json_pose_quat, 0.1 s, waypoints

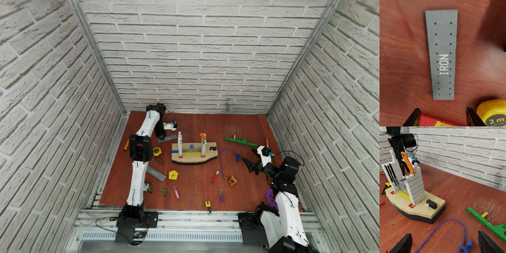R 265 -257 212, 75 62 -21, 64 -77 2, 76. L 485 240 62, 0 0 -100, -95 -31 0, 52. Camera -107 56 915, 62 -1 -79, 1 -100 2
{"right": {"position": [0.265, -0.257, 0.212], "rotation": [0.206, -0.730, -0.270, -0.593], "gripper": 0.076}, "left": {"position": [0.485, 0.240, 0.062], "rotation": [0.002, 0.811, -0.585, 0.000], "gripper": 0.052}}

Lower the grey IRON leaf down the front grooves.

{"right": {"position": [0.265, -0.258, 0.212], "rotation": [0.209, -0.731, -0.271, -0.591]}, "left": {"position": [0.485, 0.242, 0.059], "rotation": [0.006, 0.813, -0.583, -0.003]}}
